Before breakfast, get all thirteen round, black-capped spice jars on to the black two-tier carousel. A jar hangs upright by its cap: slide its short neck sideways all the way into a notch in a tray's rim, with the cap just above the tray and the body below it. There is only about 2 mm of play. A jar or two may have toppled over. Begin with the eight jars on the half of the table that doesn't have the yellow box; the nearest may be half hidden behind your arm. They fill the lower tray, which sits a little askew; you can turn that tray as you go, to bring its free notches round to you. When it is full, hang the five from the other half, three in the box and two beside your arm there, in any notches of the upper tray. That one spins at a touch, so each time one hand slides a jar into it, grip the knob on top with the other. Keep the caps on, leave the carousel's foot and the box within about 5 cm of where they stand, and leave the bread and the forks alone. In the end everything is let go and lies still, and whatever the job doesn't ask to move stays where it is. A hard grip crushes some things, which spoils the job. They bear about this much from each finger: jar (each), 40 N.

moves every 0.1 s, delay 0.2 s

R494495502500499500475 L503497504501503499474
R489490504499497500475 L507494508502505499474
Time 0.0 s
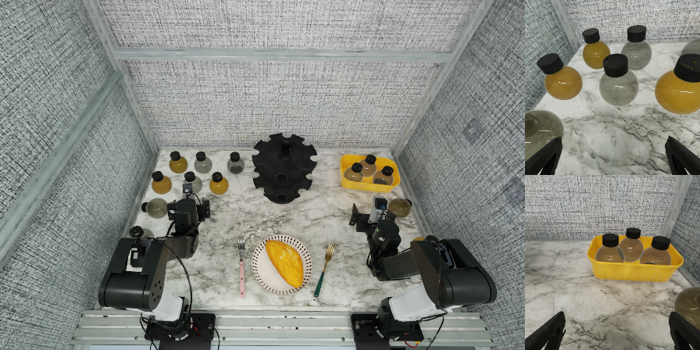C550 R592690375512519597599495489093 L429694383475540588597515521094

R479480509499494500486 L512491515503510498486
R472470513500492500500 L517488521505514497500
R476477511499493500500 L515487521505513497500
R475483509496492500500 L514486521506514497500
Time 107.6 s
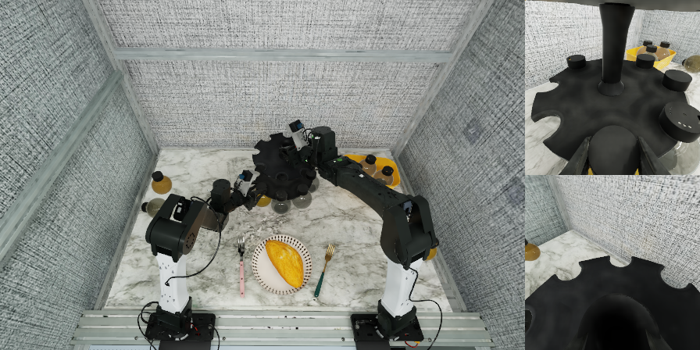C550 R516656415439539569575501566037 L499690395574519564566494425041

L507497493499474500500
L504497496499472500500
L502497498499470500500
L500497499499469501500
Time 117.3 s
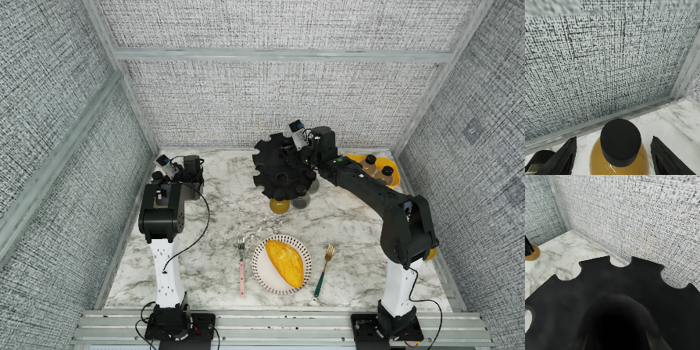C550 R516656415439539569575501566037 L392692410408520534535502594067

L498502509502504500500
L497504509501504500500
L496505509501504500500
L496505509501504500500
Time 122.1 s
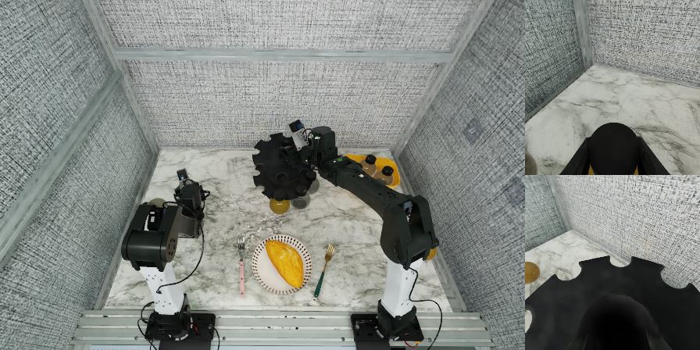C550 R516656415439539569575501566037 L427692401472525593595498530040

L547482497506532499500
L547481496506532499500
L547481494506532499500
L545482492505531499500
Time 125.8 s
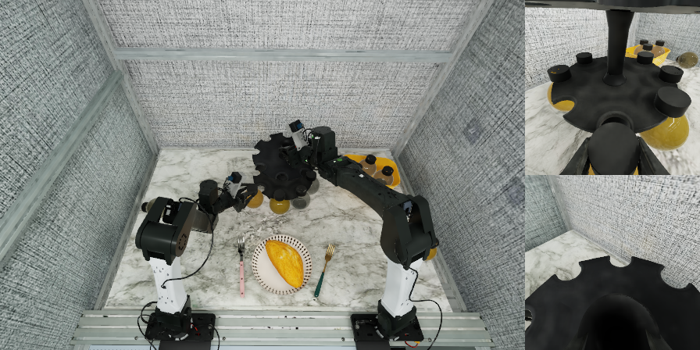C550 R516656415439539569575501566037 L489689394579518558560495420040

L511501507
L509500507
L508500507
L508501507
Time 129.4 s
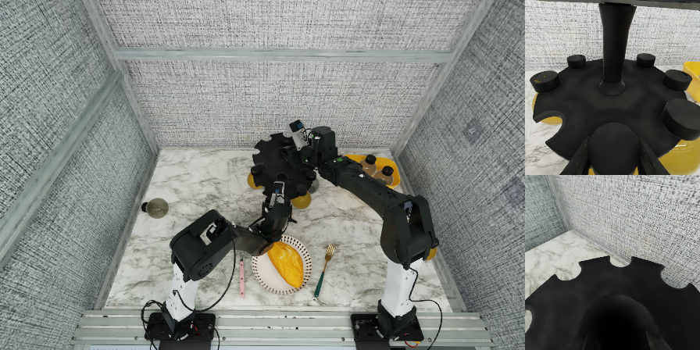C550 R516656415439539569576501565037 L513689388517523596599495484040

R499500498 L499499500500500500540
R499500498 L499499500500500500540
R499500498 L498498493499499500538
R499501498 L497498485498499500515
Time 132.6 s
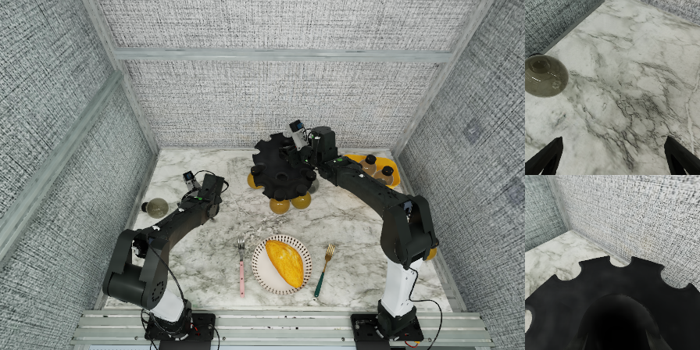C550 R516656415439539569576501565037 L433691381455570556579503561092

R499501498 L461514489485489494500
R499501498 L462514489485489493500
R499500499 L460514489485489493500
R499500498 L475512489487493494500
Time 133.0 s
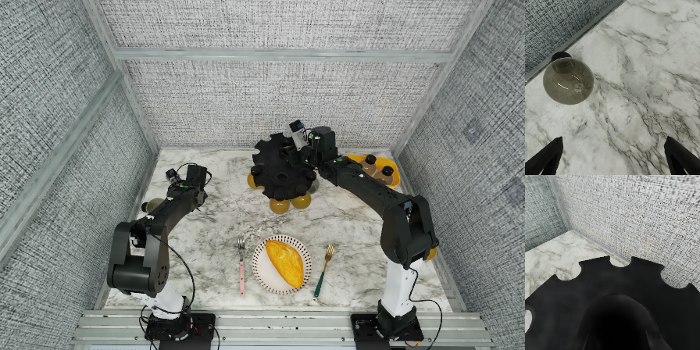C550 R516656415439539569576501565037 L417693382450577540568506573092

R499501498 L478513489488494494500
R499501498 L480514489488495494500
R499501498 L478513491489495494500
R499501498 L477512490490495494500
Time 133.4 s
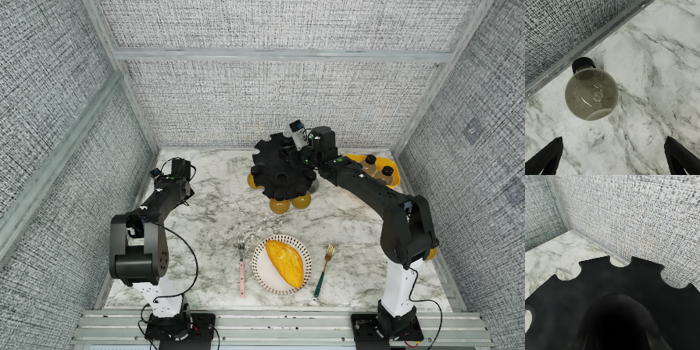C550 R516656415439539569576501565037 L409694382450580532563508577092

R499501499 L487511489491497495500
R499501499 L493511490491499495500
R499500498 L496512491491500496500
R499500498 L495513491492500496500
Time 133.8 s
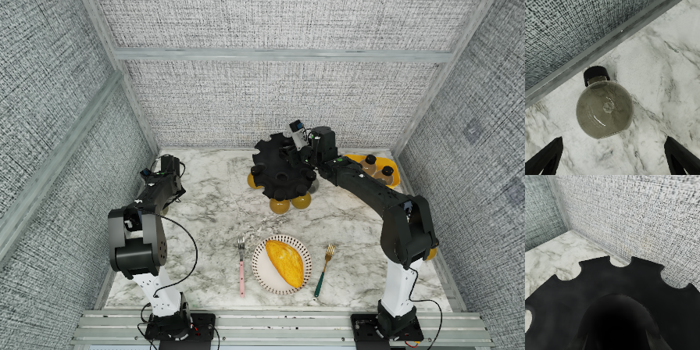C550 R516656415439539569576501565037 L402696383450583526557509582092

R499500498 L495513491492500496500
R499500499 L495512491492500496500
R499500498 L495511492493500496500
R499501498 L496510492493500496500
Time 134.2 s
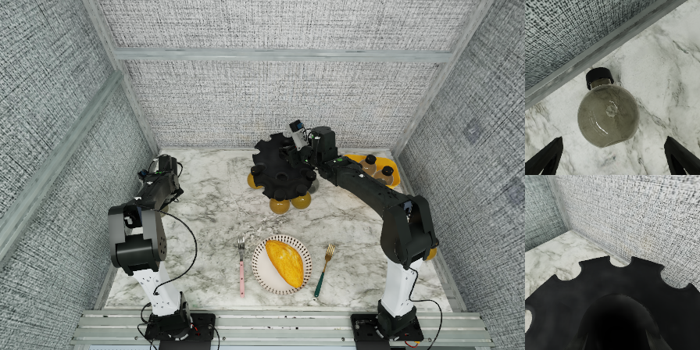C550 R516656415439539569576501565037 L399698383450584523555510583092

R499501498 L498509491493501496500
R499501498 L500508492493501496500
R499501498 L502507491493502497500
R499501498 L503507490494502497500
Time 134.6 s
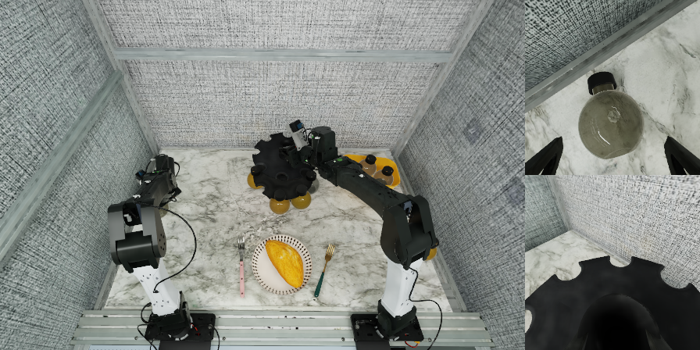C550 R516656415439539569576501565037 L397699383451584522554510584092

R499501498 L503507489494502497500
L503507489494502497500
R499501498 L503506490494502497500
R499501499 L502505492495501498500
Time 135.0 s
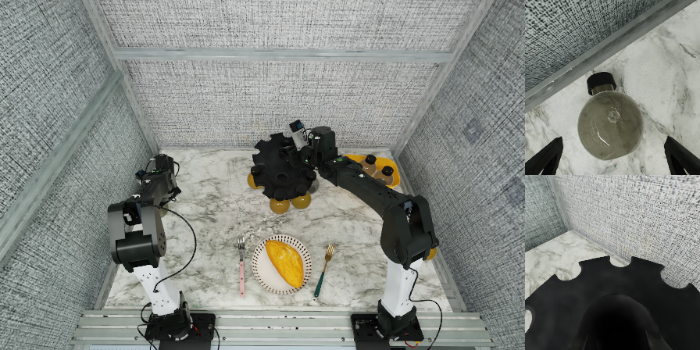C550 R516656415439539569576501565037 L398699382452585521555511583092

R499501498 L502504495497501499500
R499501498 L501502498
R499500498
R499500498
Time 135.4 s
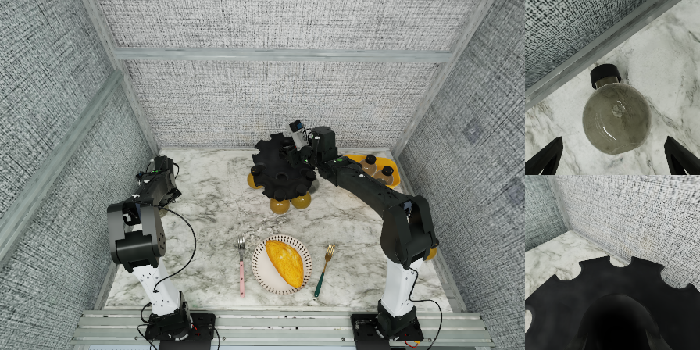C550 R516656415439539569576501565037 L398700381453586518556513582092

R499500498 L498508502
R499500498 L495514504
R499501498 L493518506
R499501498 L492518506
R499501498 L493514506
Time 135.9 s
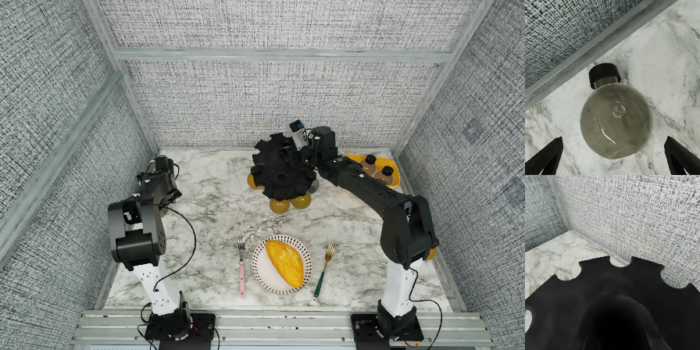C550 R516656415439539569576501565037 L397703381453587517556514582092

R499500498 L495508505
R499501498 L496507505
R499501499 L496507504
R499500499 L496510503
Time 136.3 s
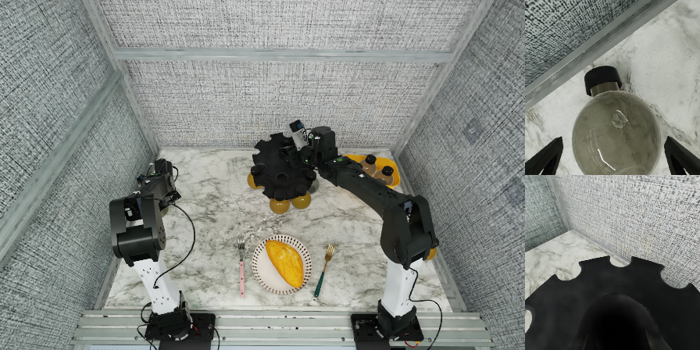C550 R516656415439539569576501565037 L395707382453587517556514582092

R499500498 L495511502
R499500498 L496511503
R499500498 L497507503
R499501498 L498504503
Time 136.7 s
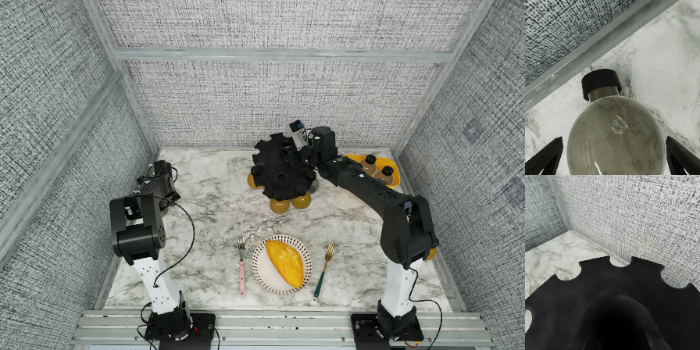C550 R516656415439539569576501565037 L394709383453587517556514582092

R499501499 L499502502
L499502501
R499501498 L499502501
R499501498 L499502501
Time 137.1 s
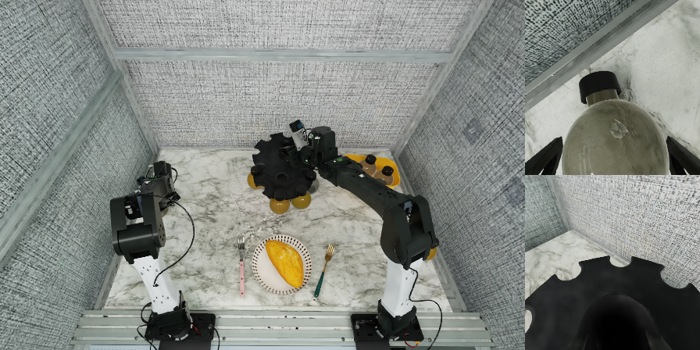C550 R516656415439539569576501565037 L394710383453587518556514582092

R499501499
R499501498
R499501498
R499501498
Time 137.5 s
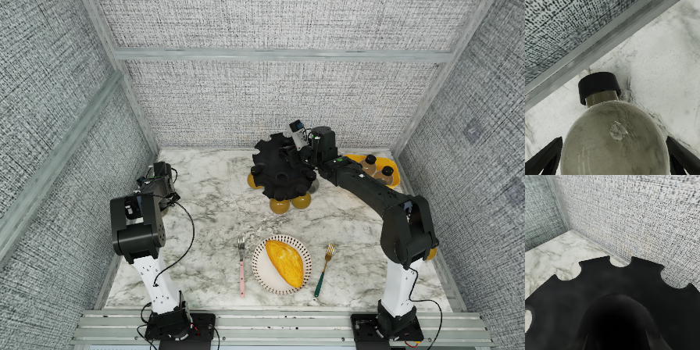C550 R516656415439539569576501565037 L394710383453586518556513582092

R499501498
R499500498 L500501499499499500495
R499501498 L500501499499499500495
R499500498 L500500499499499500490
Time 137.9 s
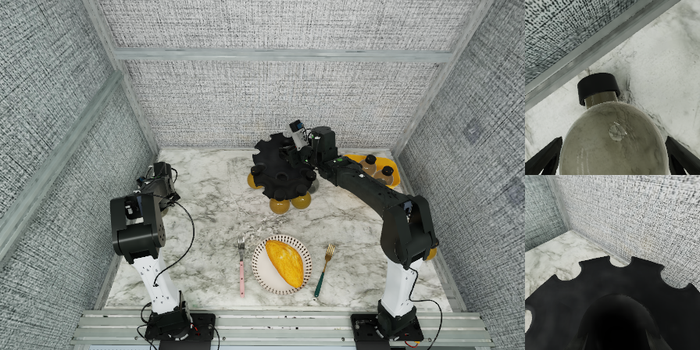C550 R516656415439539569576501565037 L394710383453586518556513582090

R499501499 L500499499500500500490
R499501499 L500498500500500500490
R499501498 L500497500500500500494
R499500498 L500498500500500500495
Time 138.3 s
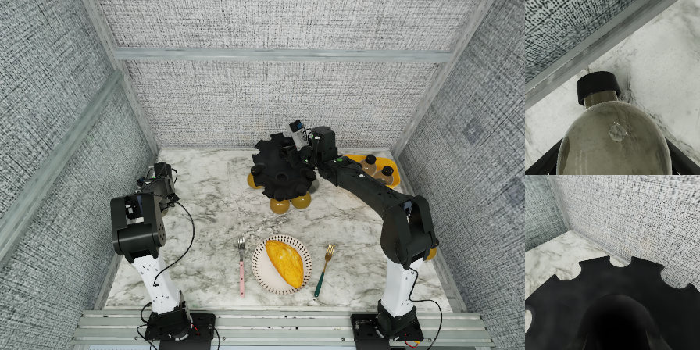C550 R516656415439539569576501565037 L394711383453587518556513582079

R499501499 L500498500500500500495
R499501499 L500498500500500500495
R499501499 L503491498500500500505
R499501498 L506483496
R499500498 L518482488
R499501499 L530481482
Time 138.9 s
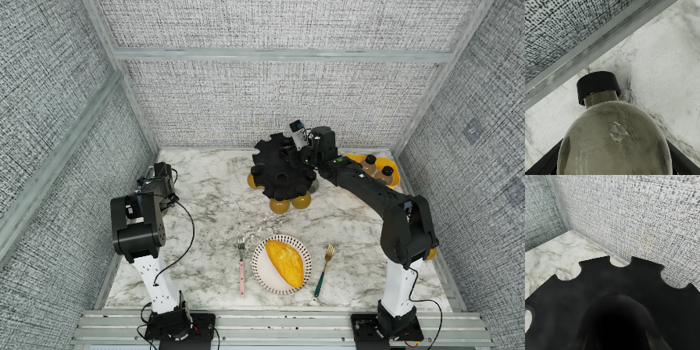C550 R516656415439539569576501565037 L394710382454587516556515582079

R499501499 L532482482503500501500
R499501499 L535485480503501501500
R499500499 L533488478503499502500
R499501498 L534489475503499502500
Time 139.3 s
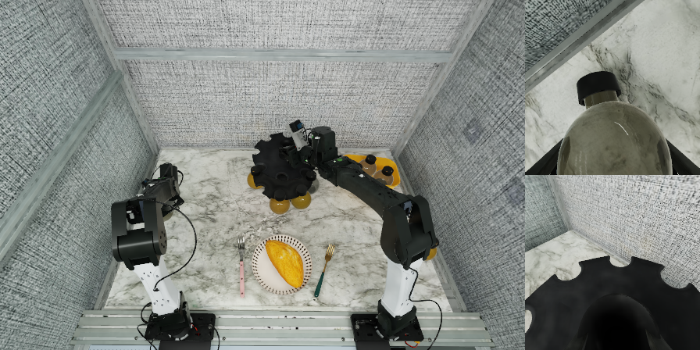C550 R516656415439539569576501565037 L403707377455588517558514580079

R499500498 L525489482503498502500
R499501498 L525490482503498503500
R499500499 L526492481503498503500
R499501498 L532495474503498503500
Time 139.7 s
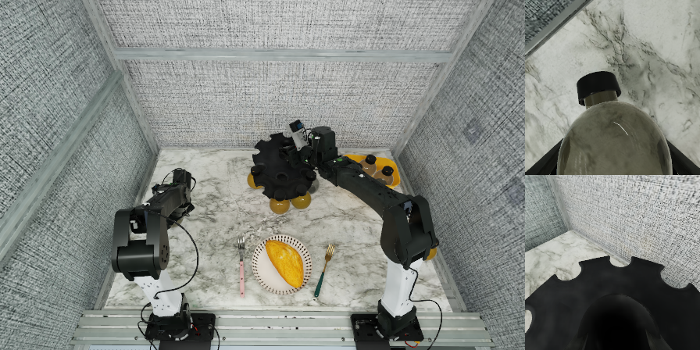C550 R516656415439539569576501565037 L413706371457588518560513579079

R499501498 L526494480503498503500
R499500498 L524494481503497503500
R499501499 L523495480503497503500
R499501499 L525496477503497503500
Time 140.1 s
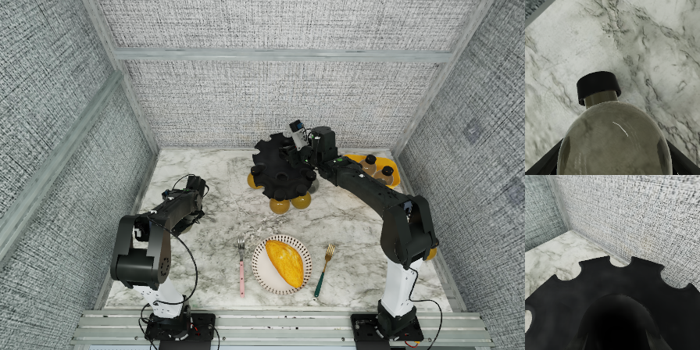C550 R516656415439539569576501565037 L424706365457588519561513578079

R499501498 L523495479503498502500
R499501498 L517496483503497502500
R499501498 L512498485503497503500
R499501498 L510500487503497503500
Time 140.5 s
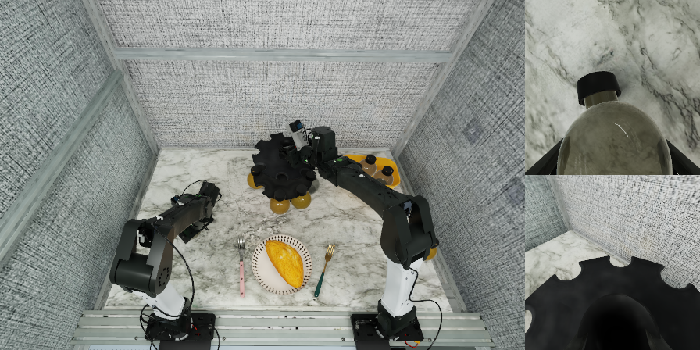C550 R516656415439539569576501565037 L432707359457588519561513578079

R499501499 L508499488502498503500
R499500498 L506498491503498503500
R499500498 L503499493503498503500
R499501499 L501501494503499503500
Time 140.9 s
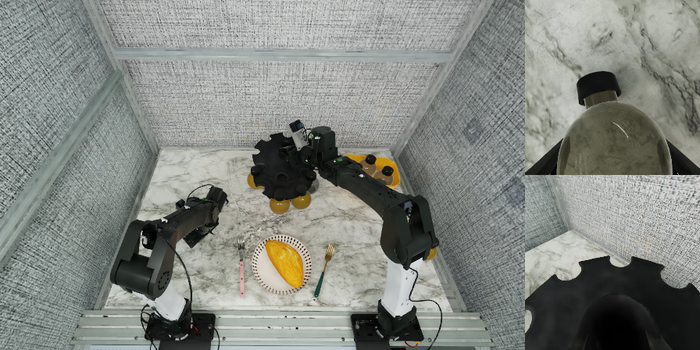C550 R516656415439539569576501565037 L436708356457588519561513579079

R499501498 L499503495503499503500
R499500498 L499504497503499503500
R499501498 L499502499503499503500
R499501499 L499499501503499503500
